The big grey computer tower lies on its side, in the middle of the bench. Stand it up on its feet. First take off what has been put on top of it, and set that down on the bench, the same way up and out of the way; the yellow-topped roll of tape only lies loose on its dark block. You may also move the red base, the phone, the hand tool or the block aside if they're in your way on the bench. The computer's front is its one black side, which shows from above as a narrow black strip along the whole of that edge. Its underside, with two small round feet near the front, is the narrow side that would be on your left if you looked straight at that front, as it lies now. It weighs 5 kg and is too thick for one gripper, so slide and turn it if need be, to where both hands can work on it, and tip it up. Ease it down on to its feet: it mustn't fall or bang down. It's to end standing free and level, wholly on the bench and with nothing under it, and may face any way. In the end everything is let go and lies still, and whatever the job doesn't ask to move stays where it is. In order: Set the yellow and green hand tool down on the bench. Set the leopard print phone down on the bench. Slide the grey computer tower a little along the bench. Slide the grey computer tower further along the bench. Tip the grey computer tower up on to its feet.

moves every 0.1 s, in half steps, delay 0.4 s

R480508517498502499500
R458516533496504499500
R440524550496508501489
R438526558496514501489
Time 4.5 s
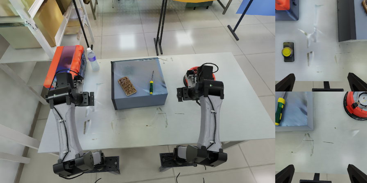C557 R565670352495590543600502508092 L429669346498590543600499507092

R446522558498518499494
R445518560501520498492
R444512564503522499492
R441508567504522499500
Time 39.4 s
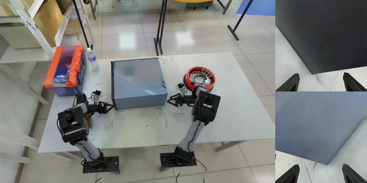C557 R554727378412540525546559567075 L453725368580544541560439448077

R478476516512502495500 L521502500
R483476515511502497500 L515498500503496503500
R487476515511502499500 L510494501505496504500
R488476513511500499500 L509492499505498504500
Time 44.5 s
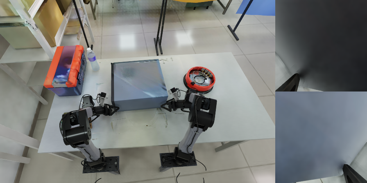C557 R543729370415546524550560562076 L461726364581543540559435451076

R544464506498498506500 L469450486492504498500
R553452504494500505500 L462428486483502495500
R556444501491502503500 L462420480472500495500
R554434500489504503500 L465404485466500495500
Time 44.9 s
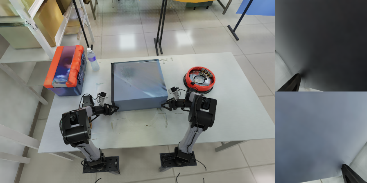C557 R544727371414546523549560563072 L461726364581545538558435452072

R548426501486504504500 L468394490464500495500
R500500500500500500500 L500500500500500500500
R500500500 L500500500500500500500
R504512499 L503518499508498501500
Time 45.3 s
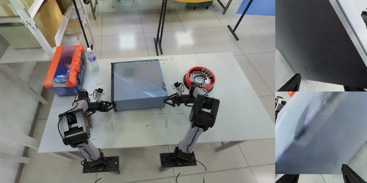C557 R548716374413543523547558567072 L457717365582547532557430456072

R517496512 L497502503506498502500
R525496512504506495500
R525498512502506494500
R525498512502504494500
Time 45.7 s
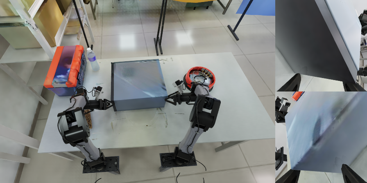C557 R547712373412542521544560567072 L456714364583548528556427460072

R531492510502504494495 L493496496500498500495
R536486507502506494495 L488494492499498502495
R542480505500506494500 L480486491496498501500
R544474501497506495500 L476480490493498502500
R549470505498506493500 L471468493491498503500
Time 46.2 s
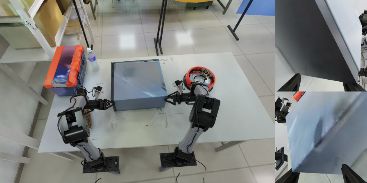C557 R547712373411541521544560567071 L456714365583548529556427460071

R549470505497506495500 L473464493487498502500
R546476508495506494500 L473460498483498501500
R543480511494506494500 L474460502481496500500
R539486516491506495500 L474458509481496500500
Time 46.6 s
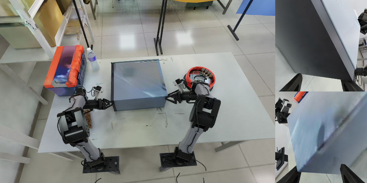C557 R548709374412541522544559567068 L455712364583547529555427460067

R538494520489506494500 L479462506475496500500
R536502526487508496500 L487470507469498499500
R534512532482508496500 L491476510466496500500
R528520538480508496500 L495484515465496499500
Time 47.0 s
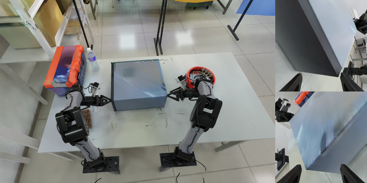C557 R550703376412541524545557568068 L452705367583549528556427462067

R526522544480508496500 L499488523462496501500
R520524542480508496500 L507500525464498501500
R517528539482508496500 L512508521466500500500
R519532533485508495500 L513514511468500501500
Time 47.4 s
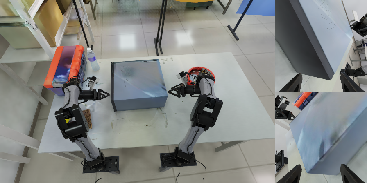C557 R552698381413542526547556569068 L450699373582550527557425466067

R523532533487508494500 L508514507470498501500
R526532529490506493500 L504512499474498502500
R528532530492506493500 L503512497479498502500
R527534527492506493500 L503514497479500502500
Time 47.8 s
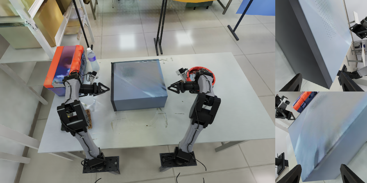C557 R551697386413542525547559566068 L450697380582551524556422472067

R526536525492506493500 L504516499480500502500
R525534527494506492500 L506518500480500502500
R526534529494506492500 L509518499480500502500
R527532527496504492500 L505514497482500503500
